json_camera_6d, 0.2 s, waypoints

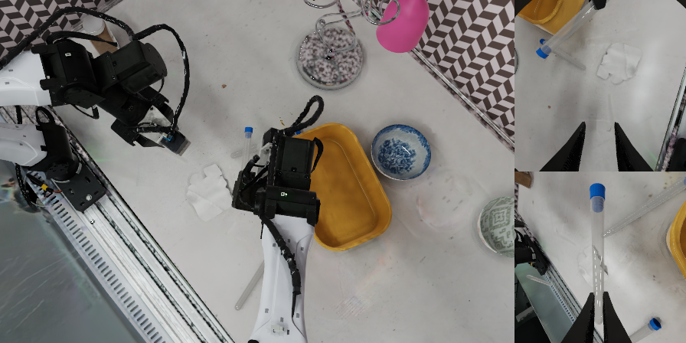R -24 32 822, -42 -8 91, 88 21 42, 12. L -173 -70 833, 40 36 84, -61 79 -5, 39. Camera 900, 0 -25 -97
{"right": {"position": [-0.024, 0.032, 0.822], "rotation": [0.226, -0.974, 0.017, 0.881, 0.212, 0.424], "gripper": 0.012}, "left": {"position": [-0.173, -0.070, 0.833], "rotation": [0.688, 0.491, -0.535, -0.605, 0.795, -0.050], "gripper": 0.039}}

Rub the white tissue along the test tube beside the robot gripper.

{"right": {"position": [-0.003, 0.042, 0.789], "rotation": [0.235, -0.972, -0.015, 0.828, 0.193, 0.527], "gripper": 0.000}, "left": {"position": [-0.169, -0.038, 0.831], "rotation": [0.682, 0.548, -0.483, -0.666, 0.739, -0.102], "gripper": 0.038}}
